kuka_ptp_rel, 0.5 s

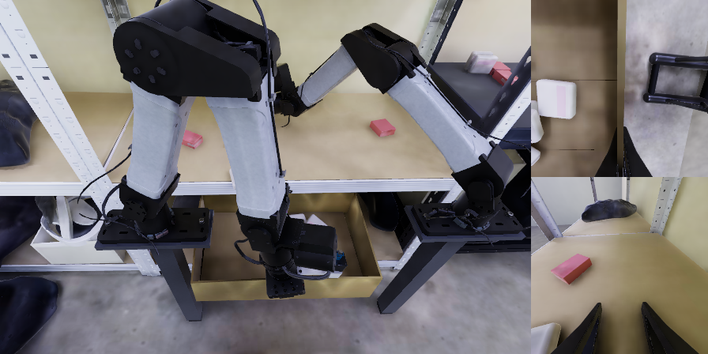R joints 43 151 97 28 -42 -17, 379 201 493, 3 95 -32, 100 -4 -2, 53. L joints -109 112 31 4 -4 -19, -80 49 388, -1 -23 -97, -100 0 1, 5. Camera -319 124 961, 70 -5 -72, -4 -100 2

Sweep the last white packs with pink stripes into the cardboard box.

R: PTP_REL {A1 2.54, A2 -4.92, A3 -11.56, A4 7.59, A5 2.33, A6 1.42}
R: GRIP(52.8)
L: GRIP(0.0)
